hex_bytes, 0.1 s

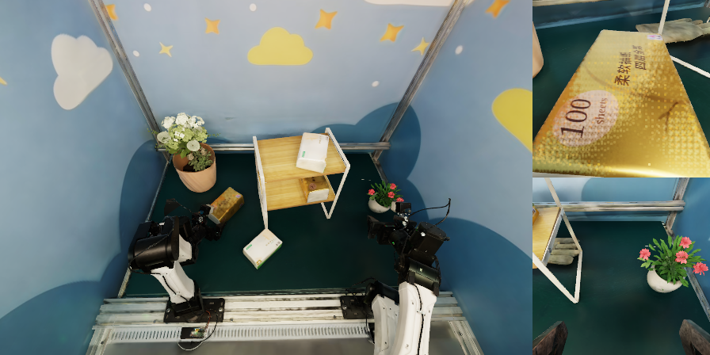R 418 668 359, 0 43 90, 100 0 0, 92. L -205 846 453, 46 36 81, 87 -2 -49, 91. Camera 875, 1 78 63, 100 -2 0

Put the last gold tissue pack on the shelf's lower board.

80080080080080080000F8047FE7FA80080080000D
